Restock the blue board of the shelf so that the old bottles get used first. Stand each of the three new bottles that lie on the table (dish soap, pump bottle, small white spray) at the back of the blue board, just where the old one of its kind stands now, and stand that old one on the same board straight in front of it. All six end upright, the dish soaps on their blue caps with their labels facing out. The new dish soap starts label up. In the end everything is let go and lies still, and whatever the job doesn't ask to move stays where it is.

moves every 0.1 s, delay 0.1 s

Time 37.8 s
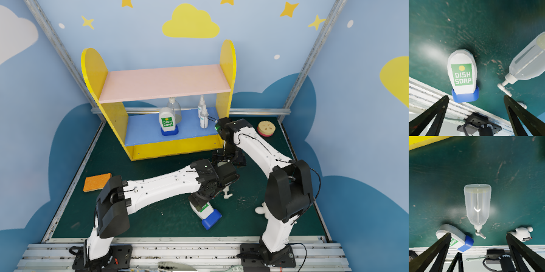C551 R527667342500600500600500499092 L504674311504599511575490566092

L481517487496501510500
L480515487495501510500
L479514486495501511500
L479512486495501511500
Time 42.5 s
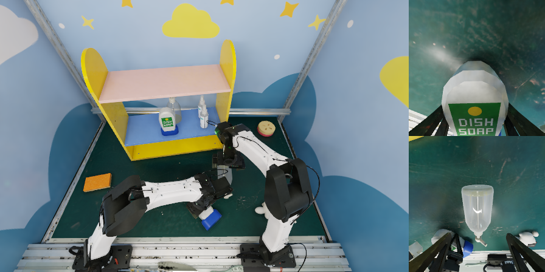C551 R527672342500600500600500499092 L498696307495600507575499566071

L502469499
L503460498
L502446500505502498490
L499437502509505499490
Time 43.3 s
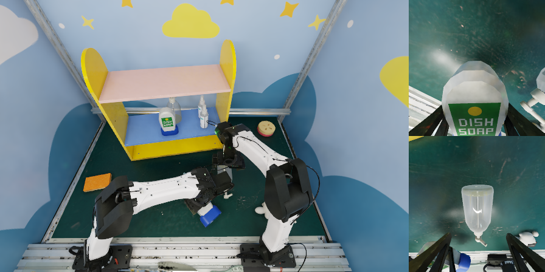C551 R527672342500600500600500499092 L495682309493599514578497562071

L471463526521506502490
L471460531524507502490
L479463528522506500490
L478461529523507501490
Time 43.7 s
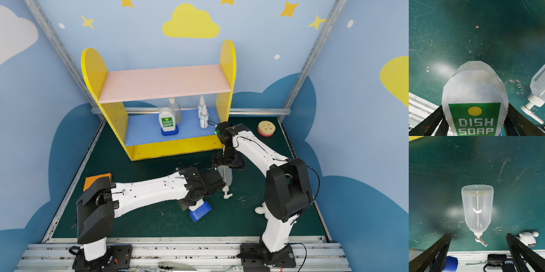C551 R527672342500600500600500499092 L485677315489595528582493556071

L476461532525508501490
L479465529523507501490
L476462531525507502490
L477460534527507502490
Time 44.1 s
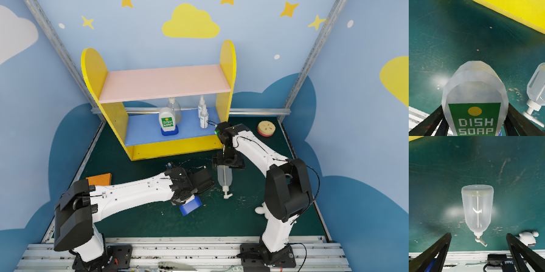C551 R527672342500600500600500499092 L477672320488590542587489548071

L481464530524506501490
L478460532526506502490
L476458534528506503490
L481461530526505501490
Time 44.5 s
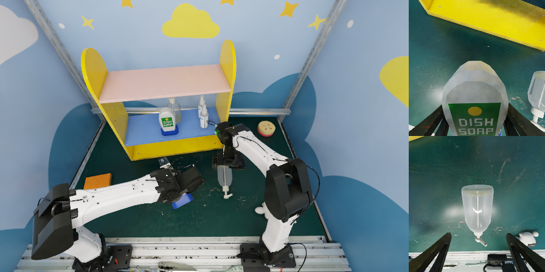C551 R527672342500600500600500499092 L468668326487582556591487539071

L479457531528504502490
L479454534530505503490
L483458529527503502490
L480454531528502502490
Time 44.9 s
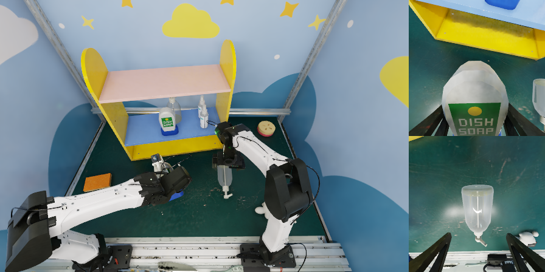C551 R527672342500600500600500499092 L459664331487571569594488531071

L480450532530503502490
L475448532532502503490
L473444532533501504490
L478442531533500503490
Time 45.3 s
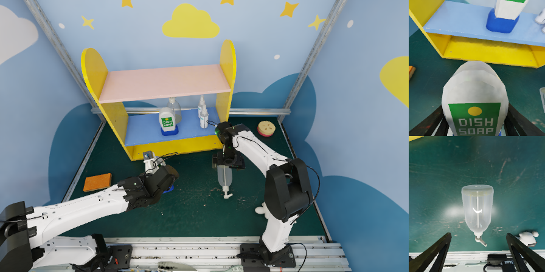C551 R527673342500600500600500499092 L451660337487558580597490523071

L479441530533500503490
L484441528531501501490
L487441526530503499490
L488437525531502499490
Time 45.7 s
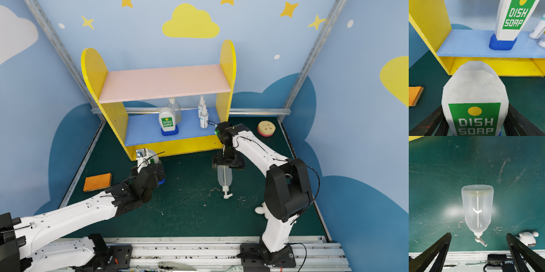C551 R527673342500600500600500499092 L443656343486543589598497517071

L487436523531502498490
L488439523531502499490
L488442522530502499490
L488440522531502499490
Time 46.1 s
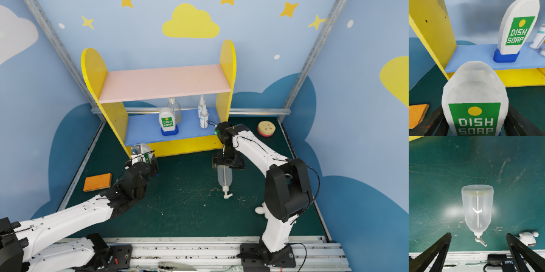C551 R527673342500600500600500499092 L436651348485528595599503514071

L487438522532502499490
L489434524532503497490
L492432523531503495490
L497431520530503494490
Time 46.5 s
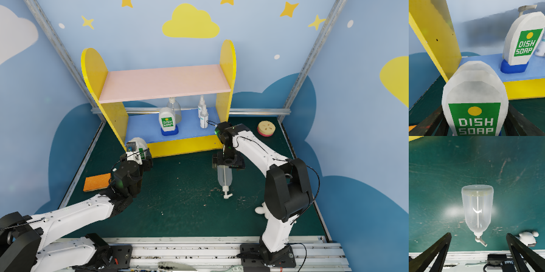C551 R527673342500600500600500499092 L431648354484516597599508515071

L500432516529504493490
L502437511526504492490
L502440511523503492490
L503443511521502492490
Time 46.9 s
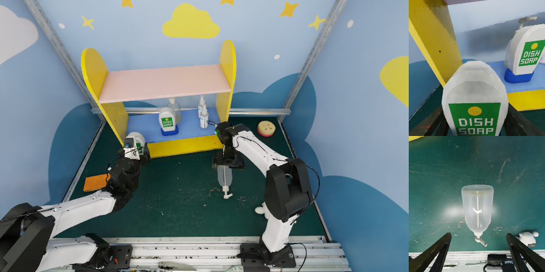C551 R527673342500600500600500499092 L429645359486508599599509513071

L503446512520501492490
L503447512520501491490
L502447511520501491490
L501447511520501491490
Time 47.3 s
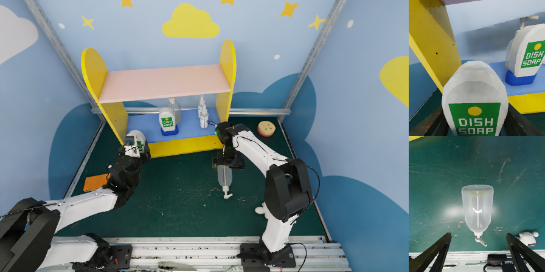C551 R527673342500600500600500499092 L429646362486509599599510513071

L501446511520501491490
L502445509520501491490
L504444506521501491490
L504444504521501491490
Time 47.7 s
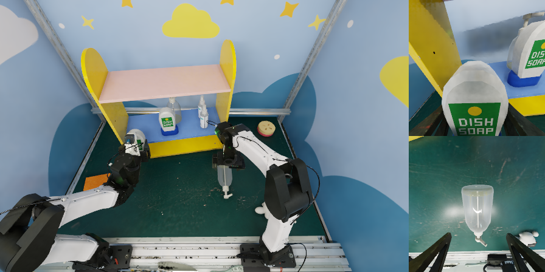C551 R527673342500600500600500499092 L428646364486509599599510513071

L504444504521501491490
L504445504520501491490
L504445503520501491490
L503449502519501492490
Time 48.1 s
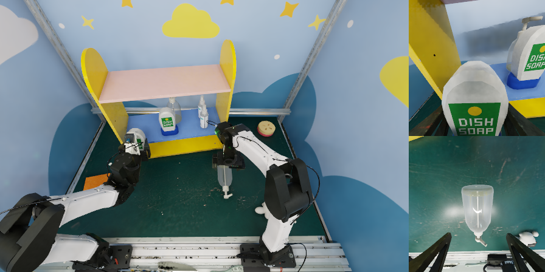C551 R527673342500600500600500499092 L428643365486505599599508513071

L502458500516501493490
L501468498513501495490
L500476497510501496490
L500481497508501497490
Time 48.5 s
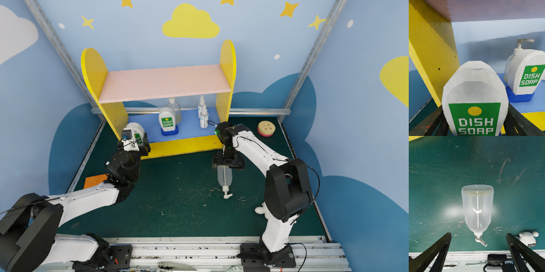C551 R527673342500600500600500499092 L429636366487497599599503513071

L500487497505500498490
L500494499
hold
L500503500
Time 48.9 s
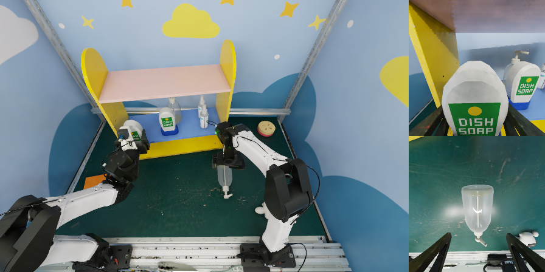C551 R527673342500600500600500499092 L429632365487491599599500513071

L500503500
L500503500
L500503500
L500503500
L499503501
L499503501
L500503501
L500503500
L500503500
L499502501
hold
